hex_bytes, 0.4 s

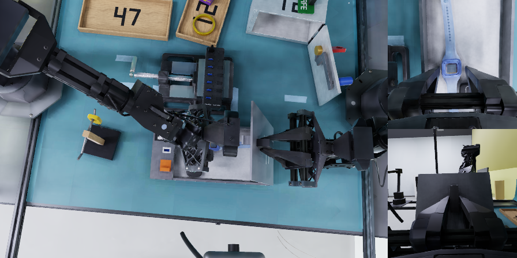R 149 578 86, -94 -34 5, 5 1 100, 14. L 52 759 114, 46 89 -3, -6 0 -100, 42. Camera 790, 1 98 20, 100 -1 0

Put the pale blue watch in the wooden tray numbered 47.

800800800800800800E2B80680E7FA7FC7EB80CAF0
